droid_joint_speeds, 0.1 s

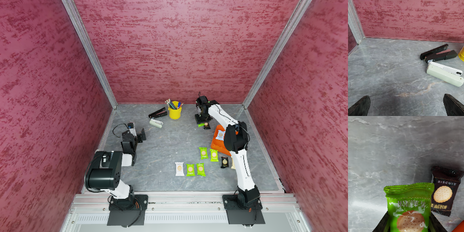R joints 19 139 127 -63 2 6, 504 -134 65, 24 4 -97, 23 -97 2, 40. L joints 0 89 21 52 -2 -4, 397 315 115, 96 5 -28, 7 -100 5, 92. Camera -131 74 893, 64 -1 -77, -1 -100 1

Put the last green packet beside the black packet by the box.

[0.00, 0.06, -0.06, 0.06, -0.01, 0.02, 0.59, 0.00, 0.00, 0.00, 0.00, 0.00, 0.00, 0.00]
